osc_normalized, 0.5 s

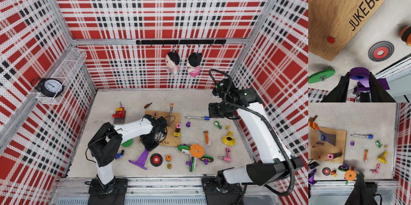R 280 -257 292, 35 -1 -94, -1 -100 0, 0. L 192 91 73, -10 10 -99, -82 -57 3, 44. Camera -126 56 880, 64 0 -77, -1 -100 0

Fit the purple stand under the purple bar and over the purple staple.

[0.000, 0.000, 0.000, 0.000, 0.000, 0.000, 0.99, 0.127, -0.001, 0.281, -0.358, -0.331, -0.288, 1.00]
